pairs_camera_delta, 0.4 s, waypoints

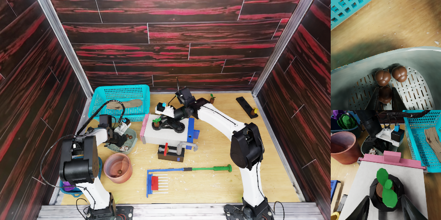R -20 64 864, -80 40 45, -2 -76 65, 45. L -235 164 982, 28 23 93, 82 45 -36, 20. Camera 882, -1 -63 -78

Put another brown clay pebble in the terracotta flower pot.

R: position x=+150 y=-67 z=+21 rotation rx=+5.5 ry=+8.5 rz=+20.6 grip=+1 | L: position x=-5 y=+2 z=-107 rotation rx=-10.8 ry=-3.5 rz=+4.9 grip=-12
